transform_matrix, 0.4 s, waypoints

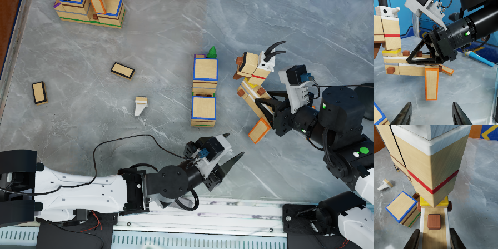R 260 -136 147, 64 61 -48, 60 -78 -19, 32. L 138 -54 158, 59 -79 -15, -80 -60 3, 48. Camera -30 42 792, 32 0 -95, 4 -100 1
right matrix: 0.484 0.601 0.636 0.260 0.165 -0.777 0.608 -0.136 0.859 -0.190 -0.475 0.147; gripper: 0.032
left matrix: 0.118 -0.798 0.591 0.138 -0.100 -0.602 -0.792 -0.054 0.988 0.035 -0.151 0.158; gripper: 0.048

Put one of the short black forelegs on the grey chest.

right matrix: 0.486 0.603 0.633 0.259 0.163 -0.774 0.612 -0.136 0.859 -0.194 -0.474 0.147; gripper: 0.000
left matrix: 0.344 -0.576 0.741 0.278 -0.417 -0.801 -0.430 -0.006 0.841 -0.161 -0.516 0.145; gripper: 0.049
